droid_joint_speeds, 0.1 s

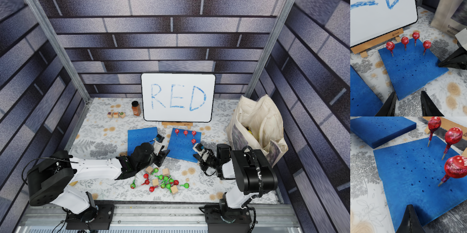R joints 2 90 12 37 -41 -32, 275 -182 31, 53 68 -51, 80 -60 4, 0. L joints -56 88 37 21 -12 -9, 265 -23 122, 65 -58 -48, -65 -76 4, 35. Camera -142 -76 873, 64 0 -77, 0 -100 0

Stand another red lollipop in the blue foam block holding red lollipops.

[-0.02, -0.01, 0.01, -0.04, -0.03, -0.04, 1.00, -0.36, -0.41, -0.01, -0.94, -0.24, -0.42, 0.63]
